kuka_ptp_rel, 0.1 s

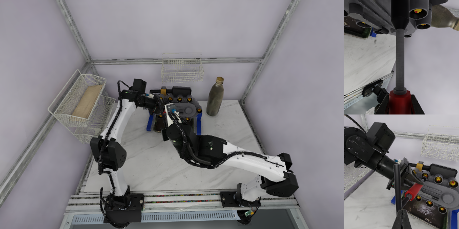R joints 74 90 97 -28 52 16, 246 69 419, 92 34 -22, 35 -94 1, 0. L joints -13 109 115 -62 52 -58, 399 73 315, 15 -84 -52, 36 -44 82, 24. Camera -118 58 881, 64 -1 -77, -2 -100 0

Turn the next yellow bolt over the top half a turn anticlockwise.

R: PTP_REL {A1 0.01, A2 0.08, A3 0.08, A4 -0.04, A5 0.01, A6 0.01}
L: PTP_REL {A1 0.01, A2 0.05, A3 0.01, A4 -0.03, A5 0.12, A6 -0.11}
L: GRIP(0.0)
